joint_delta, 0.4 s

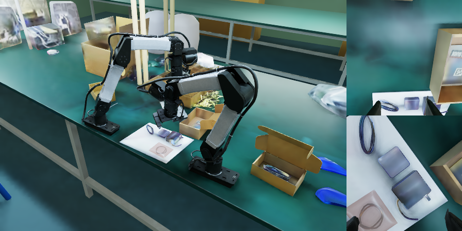R joints 85 72 48 -48 18 28, 71 -56 116, 33 27 -90, 80 -60 11, 91. L joints -42 117 110 -82 3 -42, 288 35 153, -1 -5 -100, -1 -100 5, 46. Camera -732 -579 785, 71 44 -55, 53 -85 0

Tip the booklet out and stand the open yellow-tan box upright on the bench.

R585416430494623692501 L451650670468537453501
